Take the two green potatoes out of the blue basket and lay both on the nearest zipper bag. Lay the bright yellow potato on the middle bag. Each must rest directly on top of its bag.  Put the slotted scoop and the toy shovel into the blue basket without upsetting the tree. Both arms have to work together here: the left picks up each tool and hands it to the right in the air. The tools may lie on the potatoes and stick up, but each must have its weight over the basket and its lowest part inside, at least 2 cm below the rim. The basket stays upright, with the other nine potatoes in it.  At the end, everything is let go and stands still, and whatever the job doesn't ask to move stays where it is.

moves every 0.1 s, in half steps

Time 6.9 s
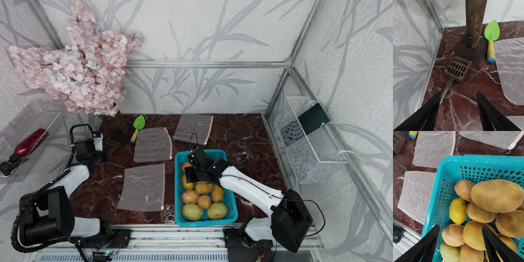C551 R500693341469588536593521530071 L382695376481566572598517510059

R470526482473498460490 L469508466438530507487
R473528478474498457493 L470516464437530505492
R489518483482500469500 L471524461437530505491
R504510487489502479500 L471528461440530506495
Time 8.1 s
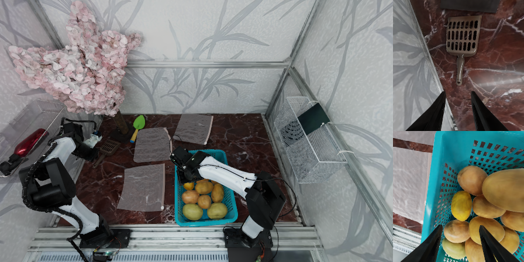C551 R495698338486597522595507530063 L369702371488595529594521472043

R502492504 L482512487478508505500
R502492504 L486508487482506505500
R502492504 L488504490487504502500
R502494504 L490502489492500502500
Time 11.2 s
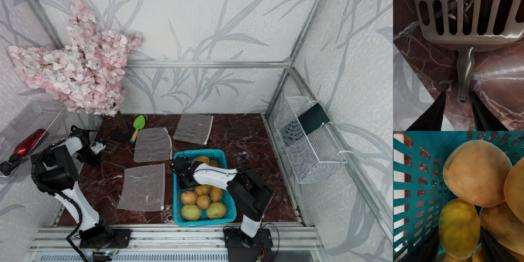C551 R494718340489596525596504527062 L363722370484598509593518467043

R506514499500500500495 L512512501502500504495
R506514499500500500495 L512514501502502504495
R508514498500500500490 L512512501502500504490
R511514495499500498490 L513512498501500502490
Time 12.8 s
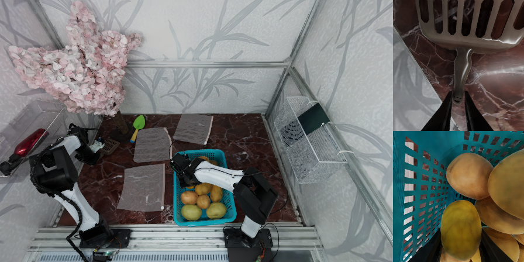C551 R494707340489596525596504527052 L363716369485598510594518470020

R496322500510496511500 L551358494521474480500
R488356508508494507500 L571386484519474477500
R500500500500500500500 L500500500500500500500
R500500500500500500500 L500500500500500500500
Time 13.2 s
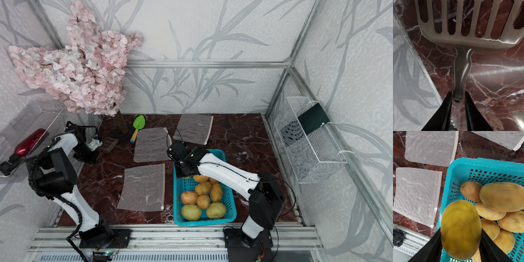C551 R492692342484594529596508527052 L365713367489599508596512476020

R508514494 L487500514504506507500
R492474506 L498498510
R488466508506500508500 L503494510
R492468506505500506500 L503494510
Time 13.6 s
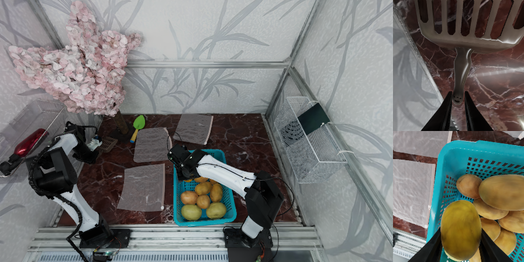C551 R493695341486595527596506527052 L364714368488599509596514475020

R492470506505500506500 L504494507
R492470506505500506500 L504494507
R489440510507498510500 L526496502504500498500
R485412514510496511500 L546498497507496496500
R483388515514496513500 L563500490508492494500
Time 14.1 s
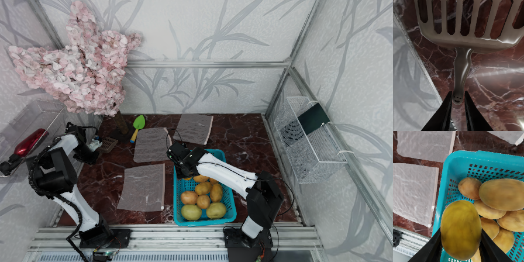C551 R491690342484594529596508528052 L365716367488599508596513476020

R470396529514494513500 L574486487512488492500
R464416539514492511500 L579466496516486492500
R458432549514492511500 L575456502520486490500
R450460555514490509500 L564442503520484487500
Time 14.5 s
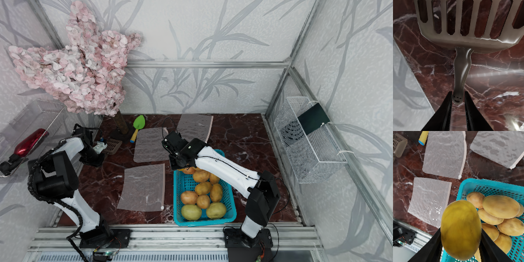C551 R484678348477591535594512531052 L374714364491599510598511482020

R447476563511492508500 L556434500518482486500
R440478571513492512500 L552426496517482485500
R432474578516494514500 L552418491514484484500
R429470577518492518500 L551414494514484484500
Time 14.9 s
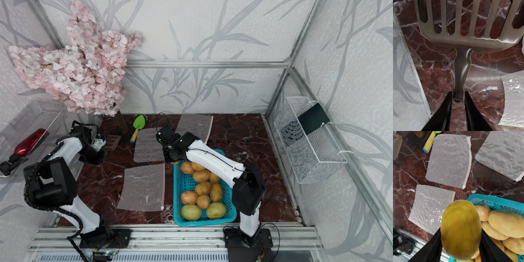C551 R475680357475590537593512534052 L379706363495599515599507491020

R427468578518492518500 L548408498514484484500
R428468579518492518500 L540428500512490487500
R427468580518492518500 L533452499509494491500
R427470578518492518500 L528472497505498493500
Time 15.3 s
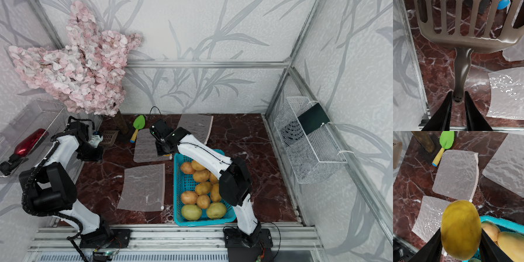C551 R466680367470586540592515537052 L381699363497598519600503497020

R427472578518492518500 L526478498506500495500
R429476577518492518500 L523478502506502495500
R432478578517494516500 L522478504507502496500
R436494573516492514500 L522476504507502496500
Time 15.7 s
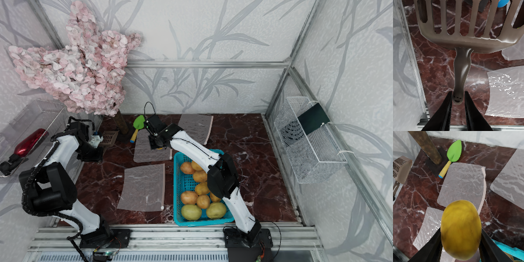C551 R454682379464582545590518540052 L382699363498598517600502498020

R439508569514492513500 L522476504507502496500
R445520564513492512500 L522476504507502496500
R450530560512492510500 L521476505507502496500
R453536553512492510500 L521476505507502496500
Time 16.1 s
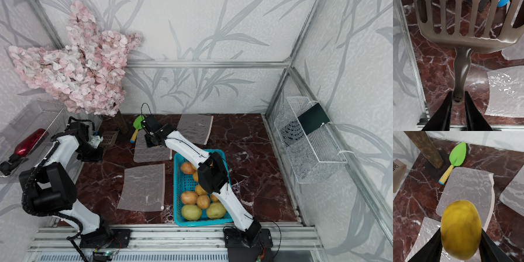C551 R447690386462581545589518543052 L382699362498599517600502498020

R456538550509492509500 L521476505508502498500
R460536545510494511500 L521476505508502498500
R466528542510494511500 L521476505508502498500
R474522536509494509500 L521476505508502498500
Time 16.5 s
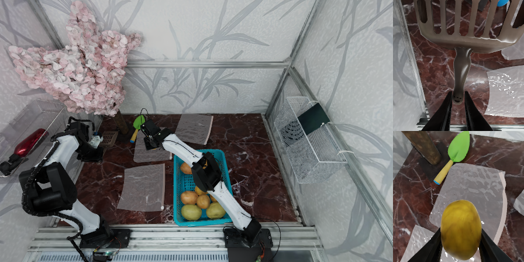C551 R442703391461581544588517545052 L382699362499599517600502498020

R475512535510494511500 L521476505508502498500
R478494532510496511500 L521476505508502498500
R481488525510496511500 L518478504508502498500
R482484523510498511500 L511484503
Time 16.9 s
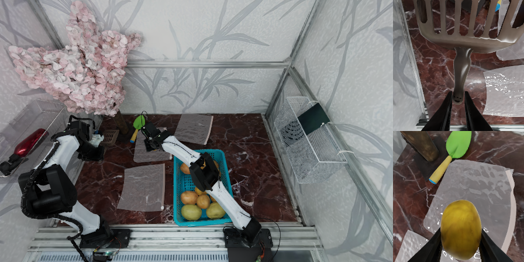C551 R441708393460580544587518546052 L384696363499598520600502498020

R484488522510498511500 L505494502
R488496520508498507500
R490506516507498505500
R492510515505498504500
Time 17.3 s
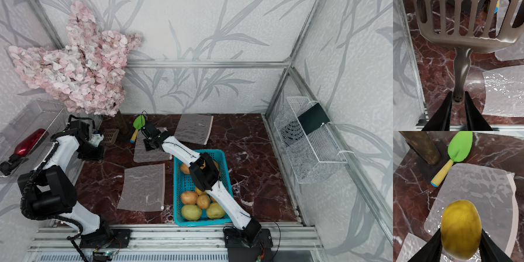C551 R440708394459579546587518546052 L384696363499598521600501498020

R494512514505498504500
R493506513505498504500
R493502513505498504500
R493494513505498506500
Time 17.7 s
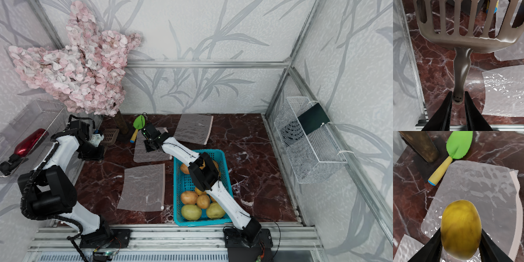C551 R440711394459579545587518546052 L384696363499598521600501498020

R493492513505498506500
R495492512505498504500
R493486513505498506500
R493484513505498506500
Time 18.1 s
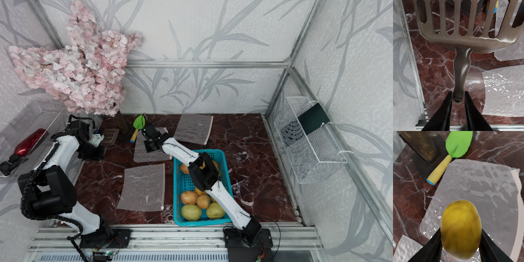C551 R440712394459579545587518546052 L384696363499598521600501498020

R493484513505498506500
R493484513505498504500
R495486512505498504500
R495484512505498504500
R495484512505498506500
R495484512505498506500
R495484512505498504500
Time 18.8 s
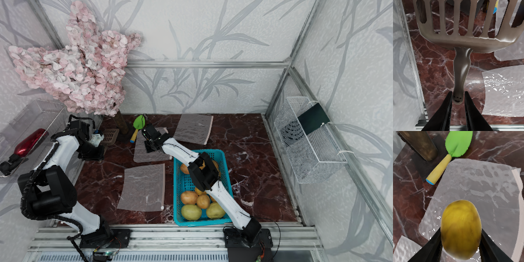C551 R440713394459579545587518546052 L384696363499598521600501498020

R493480513505498506500
R493478513505498506500
R493476513505498506500
R493500513507498505500
R493524513505498506500
R495522512505498506500
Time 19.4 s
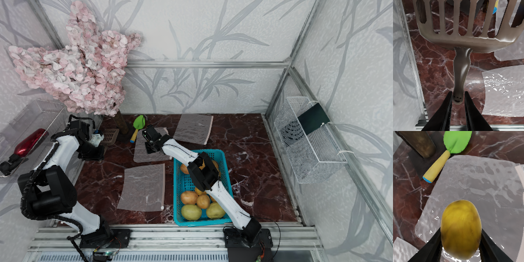C551 R440715394459579545587518546052 L384696363499598521600501498020

R493504513505498506500
R490486516508498507521
R493486513505498506521
R495488512505498504513
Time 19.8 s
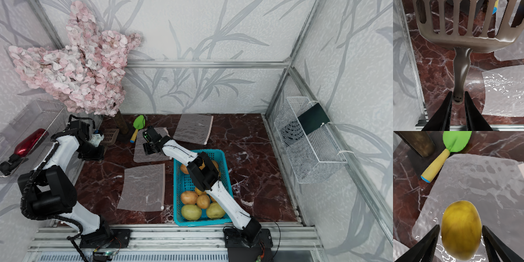C551 R440717394459579546587518546072 L384696363499598521600501498020

R495488512505498504500
R495490512505498504500
R497490511505498504500
R504452503505496504500
R511414495505496504500
R517370485506488504500
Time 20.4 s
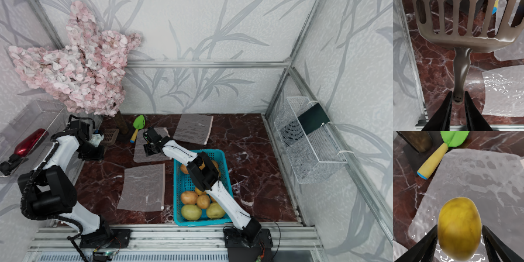C551 R441718393460580544587517547072 L384696363499598521600501498020

R519320479510482506500
R511328490514484509500
R523334475513474507500
R538352456511464503500
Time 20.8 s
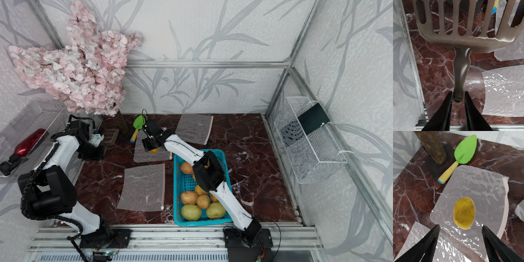C551 R443700389456579543582516555072 L384696363499598521600501498020

R554390434508462498500
R557410428508462498500
R553426428510464502500
R526436455510472506500
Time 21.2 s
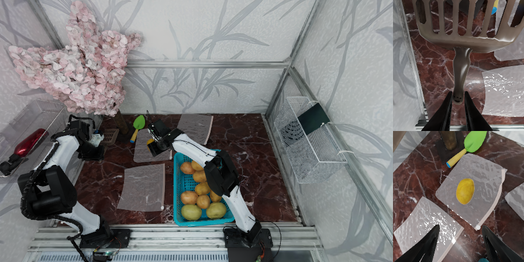C551 R454694377455582534573513567072 L384696363499598521600501498020

R526442458511474508500
R529442456512474510500
R545448439510472506500
R529436460512478510500
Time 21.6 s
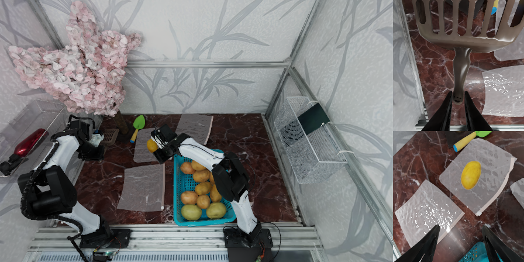C551 R460695368454585528567512574072 L384696363499598521600501498020

R524430463514476513500
R529438456513474512500
R545452439510472506500
R531450455511476508500
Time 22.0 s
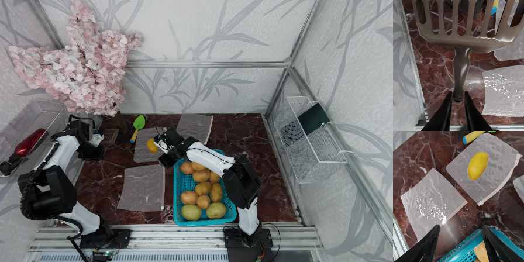C551 R467693360452585524559511580072 L384696363499598521600501498020

R528448454511476508500
R534454449508474507500
R547460433506472504500
R533458451507476505500
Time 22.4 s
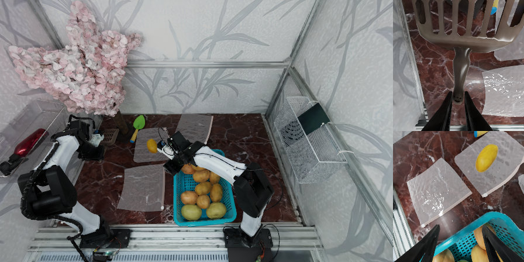C551 R473691352451585520550509586072 L384696363499598521600501498020

R536458448507476505500
R540466441505474504500
R552474426503472501500
R539470444504476503500
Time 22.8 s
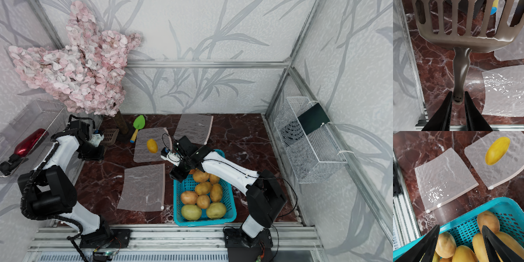C551 R480690342450586515540507592072 L384696363500598521600501498020

R539468444504476503500
R542472438504474503500
R555478423500472500500
R541476439501476502500
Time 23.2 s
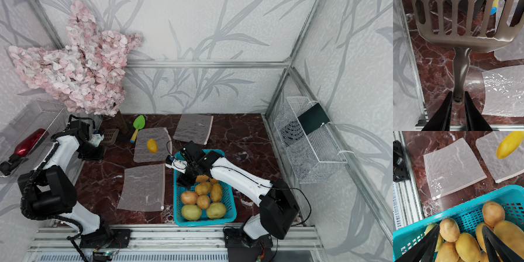C551 R487689333451586511530505595072 L384696363500598521600501498020

R541476439501476502500
R544480432500474500500
R556484417499470498500
R540480434500476500500
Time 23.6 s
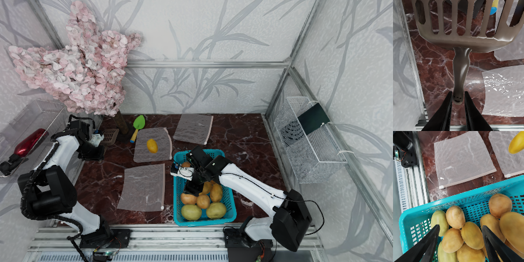C551 R494688325452588506520504598072 L384696363500598521600501498020

R540490433500474500500
R540502428499470498500
R546510418496468497500
R535500433498472501500
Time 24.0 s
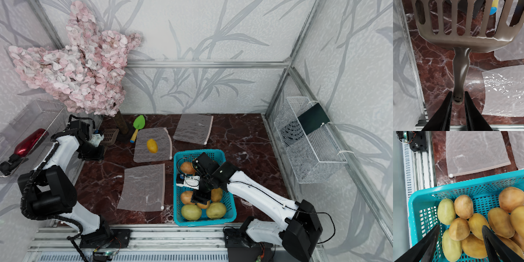C551 R501690316455589501510504599072 L384696363500598521600501498020

R520506447499474503500
R509516457498476501500
R505524461498478501500
R500518469499480503500
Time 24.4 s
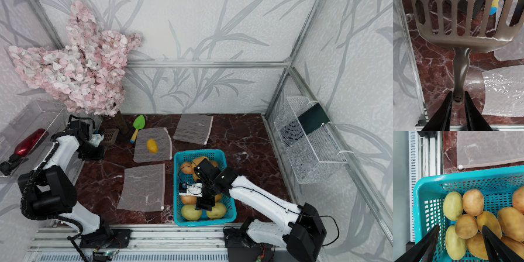C551 R504695311458591496501505600072 L384696363500598521600501498020

R496510475501484506500
R493502481502484508500
R491500482502486508500
R492498484503488510500
